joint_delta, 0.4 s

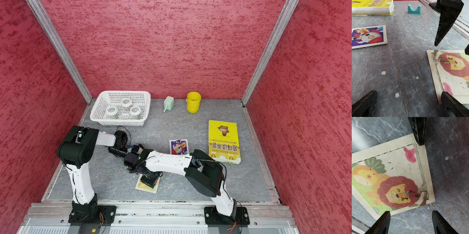R joints 68 116 87 -62 8 5, 160 33 39, 11 -8 -99, 88 -45 13, 57. L joints -10 117 53 -31 67 95, 259 104 15, -19 -90 -40, -98 21 0, 92. Camera -118 -66 866, 63 0 -78, 1 -100 1

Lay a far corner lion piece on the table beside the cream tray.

R508503506493478723481 L499505495517473504501
